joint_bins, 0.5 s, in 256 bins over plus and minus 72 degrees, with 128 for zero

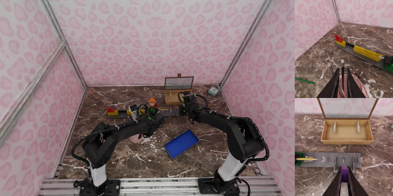R joints 20 100 60 -8 13 13, 436 -186 95, 68 2 -73, 2 -100 -1, 14. L joints -48 105 72 -57 -59 -77, 324 155 140, 64 57 -51, 56 -80 -19, 18. Camera -117 58 883, 63 0 -77, -1 -100 -1

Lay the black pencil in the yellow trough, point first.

128 128 128 128 128 128 0 130 128 126 134 128 132 47
